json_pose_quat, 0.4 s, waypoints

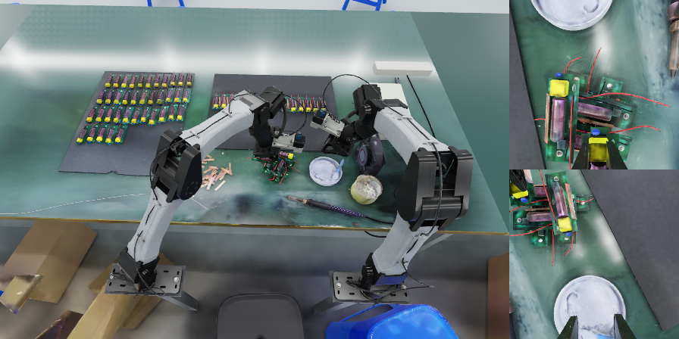R 388 -206 124, 20 45 -87, 91 -41 0, 29. L 367 -48 93, -5 -37 -93, -98 19 -3, 14. Camera -131 3 836, 52 2 -86, 3 -100 0
{"right": {"position": [0.388, -0.206, 0.124], "rotation": [0.137, -0.812, -0.527, -0.212], "gripper": 0.029}, "left": {"position": [0.367, -0.048, 0.093], "rotation": [0.139, 0.622, -0.759, 0.132], "gripper": 0.014}}

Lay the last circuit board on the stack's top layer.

{"right": {"position": [0.389, -0.208, 0.134], "rotation": [0.138, -0.810, -0.527, -0.219], "gripper": 0.030}, "left": {"position": [0.359, -0.065, 0.105], "rotation": [0.147, 0.529, -0.824, 0.138], "gripper": 0.007}}
